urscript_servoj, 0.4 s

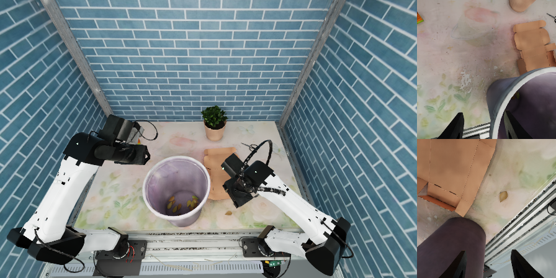R joints 42 68 67 -78 -4 100, 155 -155 177, 10 18 -98, -85 -50 -18, 50. L joints -23 77 102 -84 0 -19, 259 192 318, 46 -20 -86, -13 -98 16, 44. Camera -125 -45 883, 64 -2 -77, -1 -100 2
servoj([0.7245, 1.1864, 1.1745, -1.3567, -0.0674, 1.7485]) # right
rq_move(118) # right
servoj([-0.4069, 1.3373, 1.7739, -1.4682, -0.0022, -0.3257]) # left
rq_move(135) # left

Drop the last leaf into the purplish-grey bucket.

servoj([0.6832, 1.2337, 0.9387, -1.1693, -0.1198, 1.8003]) # right
rq_move(116) # right
servoj([-0.4049, 1.3748, 1.7970, -1.4229, -0.0125, -0.3387]) # left
rq_move(131) # left
